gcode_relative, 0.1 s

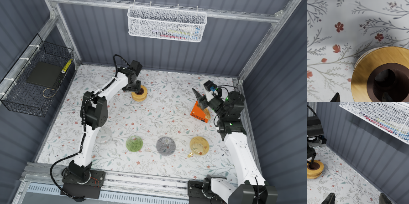R 376 -198 332, 81 58 -11, 58 -75 31, 51. L 510 139 81, 35 1 -94, 0 -100 -2, 47. Camera -124 -23 956, 54 3 -84, 10 -100 3

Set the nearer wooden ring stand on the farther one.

T1 G91 G1 X0.0 Y0.0 Z0.0 A0.0 B0.0 C0.0 S52.0
T2 G91 G1 X-3.9 Y1.8 Z8.4 A0.0 B0.1 C-0.3 S48.1
